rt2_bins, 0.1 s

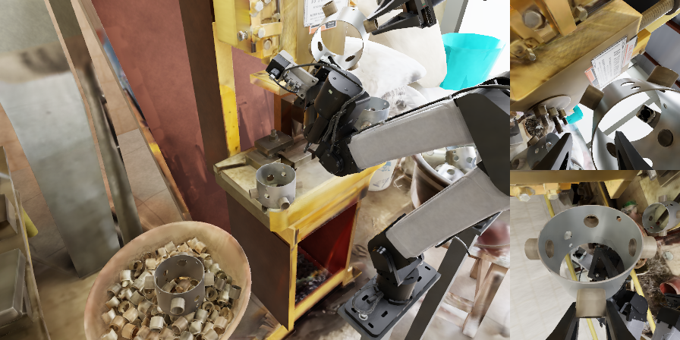R 249 5 422, 48 74 -47, -33 -34 -88, 25. L 313 78 343, 65 -70 29, -54 -16 83, 43. Camera -134 585 568, 66 -47 -59, -61 -79 -5

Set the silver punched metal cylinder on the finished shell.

0 128 128 128 128 128 128 255 128 126 128 127 128 126 132
